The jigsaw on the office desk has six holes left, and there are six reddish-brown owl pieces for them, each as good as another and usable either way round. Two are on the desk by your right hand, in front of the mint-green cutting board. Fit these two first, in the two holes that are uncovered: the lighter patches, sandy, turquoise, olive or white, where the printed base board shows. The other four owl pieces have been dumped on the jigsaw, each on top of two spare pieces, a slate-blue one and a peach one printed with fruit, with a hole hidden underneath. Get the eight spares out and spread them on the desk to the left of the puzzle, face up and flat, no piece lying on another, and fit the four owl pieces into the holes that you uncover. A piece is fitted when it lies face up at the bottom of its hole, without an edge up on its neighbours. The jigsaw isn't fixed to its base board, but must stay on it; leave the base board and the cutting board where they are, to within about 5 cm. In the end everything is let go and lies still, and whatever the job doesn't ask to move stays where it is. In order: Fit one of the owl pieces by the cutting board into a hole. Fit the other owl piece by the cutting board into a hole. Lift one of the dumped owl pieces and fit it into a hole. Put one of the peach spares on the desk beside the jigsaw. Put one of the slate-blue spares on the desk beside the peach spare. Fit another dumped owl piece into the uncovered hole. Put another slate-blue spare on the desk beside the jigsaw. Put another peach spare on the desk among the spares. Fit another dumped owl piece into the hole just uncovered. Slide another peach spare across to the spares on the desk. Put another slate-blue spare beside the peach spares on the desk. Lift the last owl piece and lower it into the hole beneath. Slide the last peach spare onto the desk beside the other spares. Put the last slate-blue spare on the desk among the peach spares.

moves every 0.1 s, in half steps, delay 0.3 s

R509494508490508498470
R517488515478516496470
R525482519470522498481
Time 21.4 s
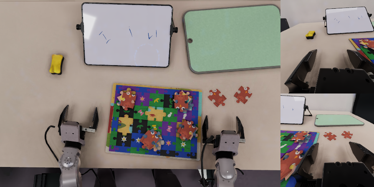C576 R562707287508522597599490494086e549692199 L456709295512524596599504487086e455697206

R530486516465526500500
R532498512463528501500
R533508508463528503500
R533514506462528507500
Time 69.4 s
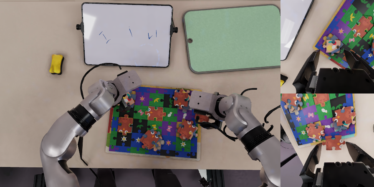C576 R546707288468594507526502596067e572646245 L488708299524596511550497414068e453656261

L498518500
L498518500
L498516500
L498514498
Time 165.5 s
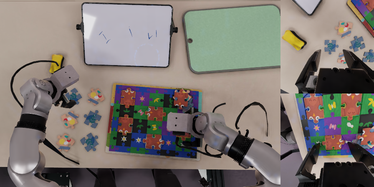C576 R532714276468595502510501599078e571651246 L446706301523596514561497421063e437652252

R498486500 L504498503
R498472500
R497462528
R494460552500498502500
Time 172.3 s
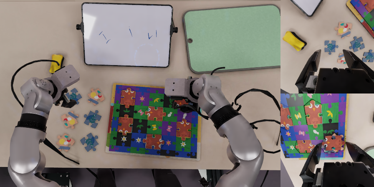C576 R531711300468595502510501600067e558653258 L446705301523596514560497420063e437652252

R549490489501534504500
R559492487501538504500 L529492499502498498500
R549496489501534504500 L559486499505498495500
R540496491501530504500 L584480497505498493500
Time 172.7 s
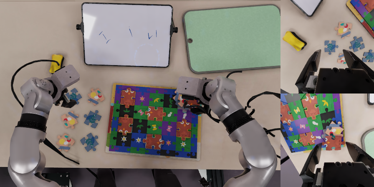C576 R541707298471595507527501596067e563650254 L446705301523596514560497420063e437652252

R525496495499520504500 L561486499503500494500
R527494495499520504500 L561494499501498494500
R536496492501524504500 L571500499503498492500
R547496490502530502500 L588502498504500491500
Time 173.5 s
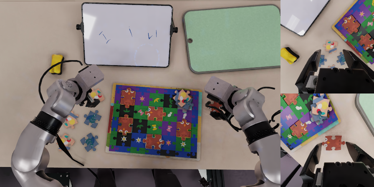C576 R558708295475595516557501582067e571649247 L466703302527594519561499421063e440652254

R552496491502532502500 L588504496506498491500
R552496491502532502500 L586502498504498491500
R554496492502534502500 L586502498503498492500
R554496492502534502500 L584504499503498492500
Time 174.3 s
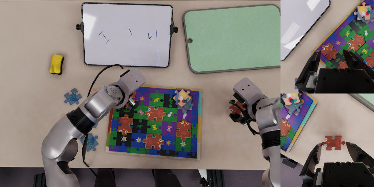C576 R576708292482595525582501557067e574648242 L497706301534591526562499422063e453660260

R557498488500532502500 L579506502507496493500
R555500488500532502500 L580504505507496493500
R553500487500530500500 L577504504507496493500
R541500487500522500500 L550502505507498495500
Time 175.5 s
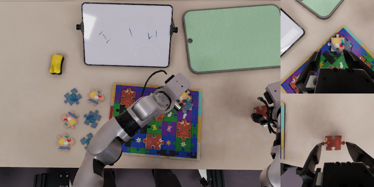C576 R593707289490595531597501526067e574650243 L530709301541585533566497425063e478665260

L523502498502502498500
L523502498
L516500499
L511498498
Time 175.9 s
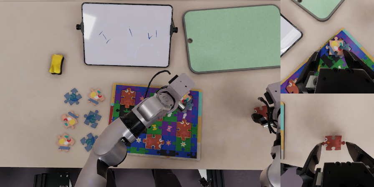C576 R594707289490595531597501526067e574650243 L533710301541585534566498425063e481665260

L506498499
L507496497
L507498497
L507496495
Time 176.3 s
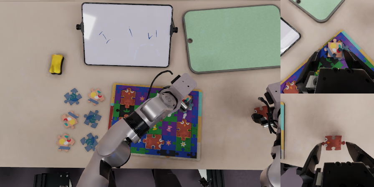C576 R594707289490595531597502525067e574650243 L534711302541584534567498426063e483664259

L507496497
L505498497
hold
hold
hold
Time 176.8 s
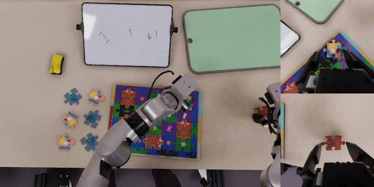C576 R594707289491595531597501525067e574650243 L535710301542584534566498425063e483664259

L500504500
L500510500502498500500
L498512502
L498512500
L500508500
L500508500
L500506500
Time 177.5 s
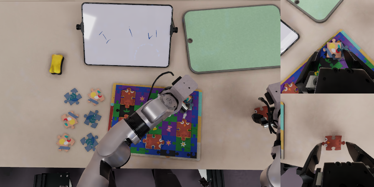C576 R594707289491595530597501525067e574650243 L535712301541584535566499425063e483665259

L500506500
L500506500
L498506500
hold
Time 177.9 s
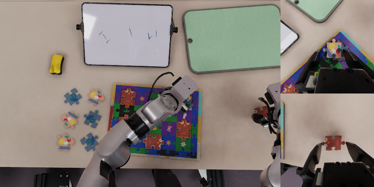C576 R594707289491595530597501525067e574650243 L535712301542584536566499425063e483666259

hold
hold
hold
L500500500500500500494
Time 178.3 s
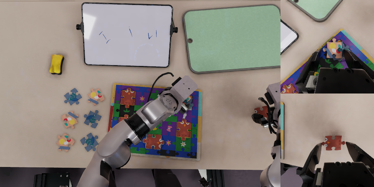C576 R594707289491595530597501525067e574650243 L535713301541584536566499425063e483666259

L500500500500500500494
L500500500500500500487
L500500500500500500487
L500500500500500500487
L500500500500500500487
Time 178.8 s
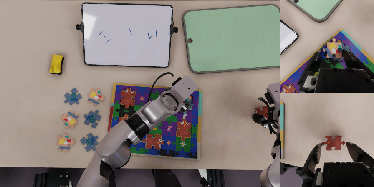C576 R594707289491595530597501525067e574650243 L535713301542584536566499425056e483666259

L500500500500500500494
L500500500500500500494
L500500500500500500494
L500500500500500500504
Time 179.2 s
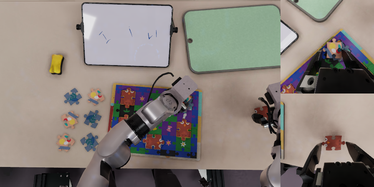C576 R594707289491595530597501525067e574650243 L535713301542584536566499425053e483666259

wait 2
L500490500
L500480500
L469482500500498500500
L443484502500496498500
L427490499500494498500
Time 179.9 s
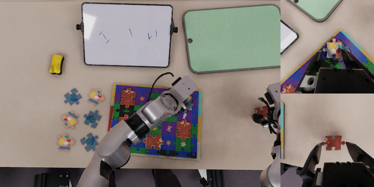C576 R594707289491595530597501525067e574650243 L535712301541584536566499425053e482666259

L455490492
L454488494499500496500
L444490496499498496500
L425494498499496496500
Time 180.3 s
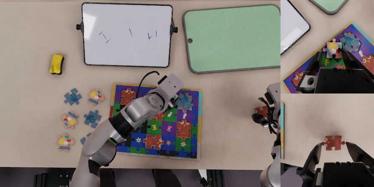C576 R594707289491595530597501525067e574650243 L523712303538584538569501428053e472669260

L454492496
L452490497501498496500
L443492498499496496500
L423492500499494496500
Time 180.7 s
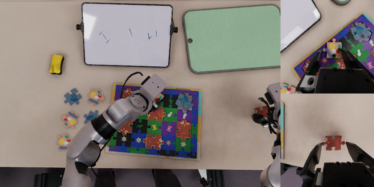C576 R594707289491595530597501525067e574650243 L511712302537584538571501430053e462671258

L449490499
L451490499501498496500
L445492502501496494500
L422492504501492496500
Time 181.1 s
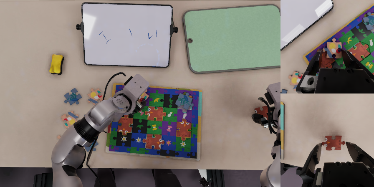C576 R594707289491595530597501525067e574650243 L499712302536585539573501432053e453672256

L446492504501494494500
L446490506503496496500
L438492507503494496500
L417492507502492498500
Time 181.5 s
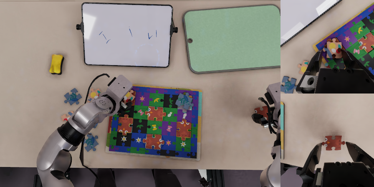C576 R594707289491595530597501525067e574650243 L488712302535585539575499434053e444670252

L442494506503496496500
L442494507503496496500
L431496508503494496500
L411496508502490498500
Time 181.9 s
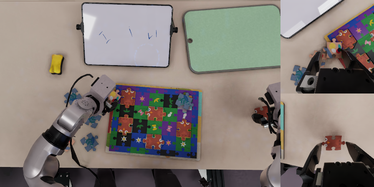C576 R594707289491595530597501525067e574650243 L477712302535585540577499436053e438668249

L435494508502492498500
L435494508502492498500
L426496507502492498500
L407496507502490500500
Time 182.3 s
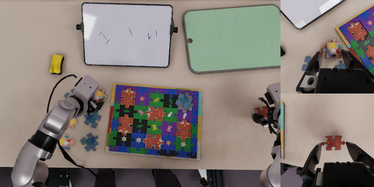C576 R594707289491595530597501525067e574650243 L465712302535584541578498438053e433665245

L429496507502492500500
L429496507502492500500
L420496505502492498500
L404496505502490500500
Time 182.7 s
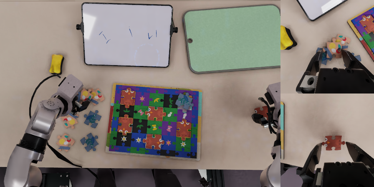C576 R594707289491595530597501525067e574650243 L454712302534584542580498440053e431663242

L424496504502492500500
L428496503502492500500
L434492506504492501500
L434494506504492501500
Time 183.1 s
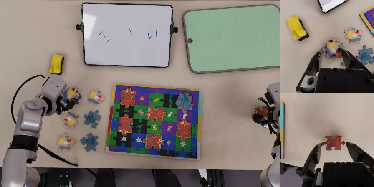C576 R594707289491595530597501525067e574650243 L442712303533584542581497442053e430662242

L442496504502492500500
L449496501502494500500
L455496500500494502500
L462496499500494502500
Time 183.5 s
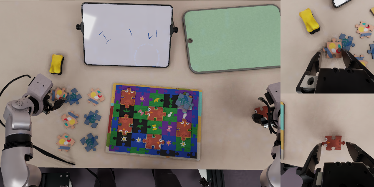C576 R594707289491595530597501525067e574650243 L433712304533584544583497444053e431662243

L472504497500494502500
L480512496
L486514497
L489514496
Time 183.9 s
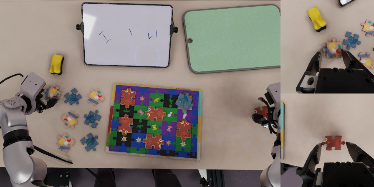C576 R594707289491595530597501525067e574650243 L428712304532584544583497445053e434663247

L486508497
L488502498
L490500498
L491500496
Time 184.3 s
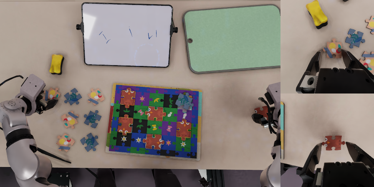C576 R594707289491595530597501525067e574650243 L427715304532584544584498445053e436664248

L491500496
L491500496
L489500496
L491500496
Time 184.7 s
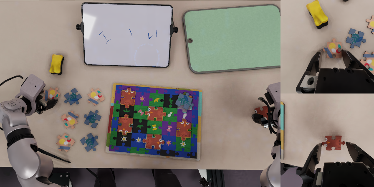C576 R594707289491595530597501525067e574650243 L427715304531584545584498445053e436664249

L492502497
hold
hold
hold
L498500500500500500514
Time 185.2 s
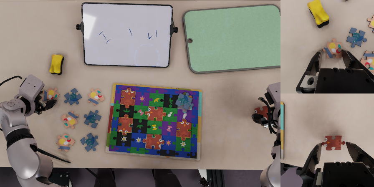C576 R594707289491595530597501525067e574650243 L426715304531584545584498446053e436664249

L498500500500500500510
L500500500500500500506
L504500503
L504500503
hold
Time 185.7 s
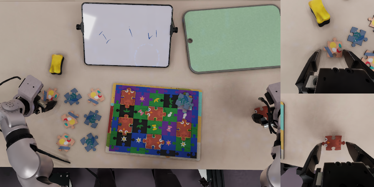C576 R594707289491595530597501525067e574650243 L426715304530584545585498447062e437664249

L502482500e479492482
L502466500e469482472
L547440501502500500505
L591428503503498496505
